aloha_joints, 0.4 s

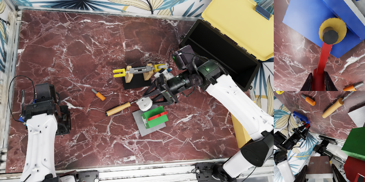R joints 32 114 100 -63 -53 62, 289 29 190, -31 76 -57, -53 -64 -56, 40. L joints 12 85 50 -57 8 -84, 223 329 50, -3 -14 -99, 100 8 -4, 21. Camera 153 197 857, 23 -18 -96, -4 -98 17
[0.210, 1.489, 0.880, -0.999, 0.132, -1.462, 0.22, 0.552, 1.984, 1.747, -1.098, -0.930, 1.079, 0.43]

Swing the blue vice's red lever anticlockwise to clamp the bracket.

[0.204, 1.516, 0.924, -0.968, 0.133, -1.600, 0.21, 0.552, 1.984, 1.747, -1.098, -0.930, 1.079, 0.00]
